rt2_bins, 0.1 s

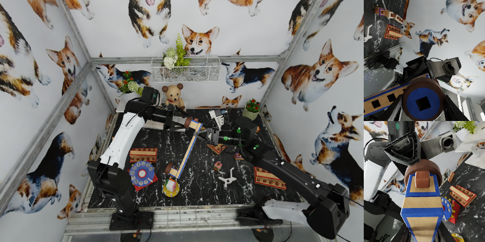R 255 -3 356, 25 96 -8, 65 -23 -73, 31. L 299 41 385, -11 -96 -25, 33 -27 90, 51. Camera -130 71 884, 65 -2 -76, -3 -100 0

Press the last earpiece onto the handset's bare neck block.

0 128 128 128 128 128 128 255 128 128 128 128 128 128 230
